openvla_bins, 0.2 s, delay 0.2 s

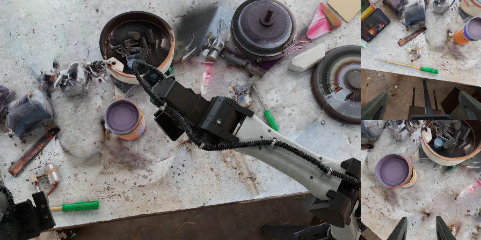R -30 -22 863, -39 -13 91, 71 -67 21, 38. L -304 162 704, -14 -19 97, 96 -27 9, 94. Camera 1041, 0 -27 -96

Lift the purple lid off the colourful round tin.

123 128 137 128 127 127 100 128 128 128 128 128 128 255
